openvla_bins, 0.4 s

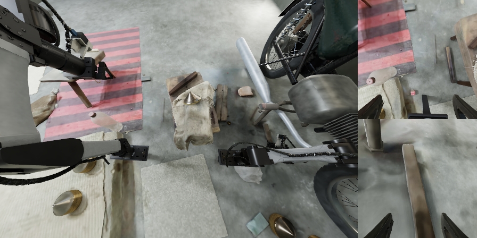R 742 184 786, 40 -37 84, 92 13 -38, 66. L -331 -177 415, 3 -7 100, 100 2 -2, 93. Camera 884, -3 -40 -92

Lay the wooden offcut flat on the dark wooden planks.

128 128 128 128 128 129 178 128 128 128 128 128 128 255
